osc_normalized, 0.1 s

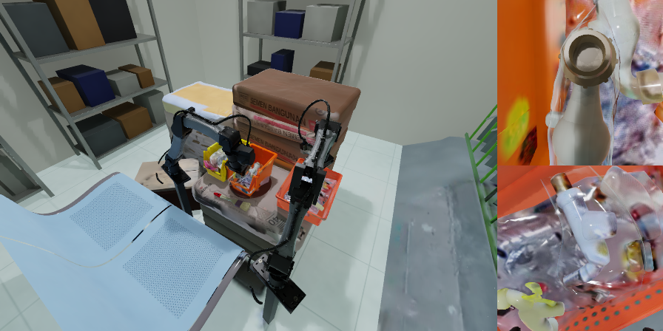R 395 -247 205, 13 10 -99, 97 -23 10, 67. L 197 35 120, 32 8 -94, 21 -98 -1, 28. Camera -290 -566 841, 50 56 -66, 74 -67 0

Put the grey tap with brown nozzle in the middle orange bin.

[0.000, 0.000, 0.000, 0.000, 0.000, 0.000, -0.44, -0.002, 0.001, 0.000, 0.000, 0.000, 0.000, 1.00]
